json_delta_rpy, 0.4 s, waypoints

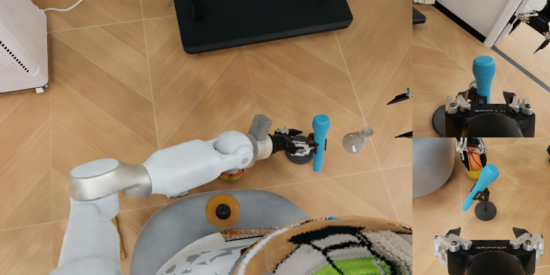R 383 -524 308, 5 57 -82, 100 -8 0, 101. L 378 -295 248, 17 -85 -50, -78 -42 46, 70. Camera 75 57 1244, 33 -4 -94, -12 -99 0

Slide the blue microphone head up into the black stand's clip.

{"right": {"rotation": {"roll": 0.0, "pitch": 0.1, "yaw": 0.0}}, "left": {"position": {"x": -12.0, "y": 45.1, "z": 103.9}, "rotation": {"roll": 5.7, "pitch": 1.1, "yaw": -0.2}, "grip": 0.96}}
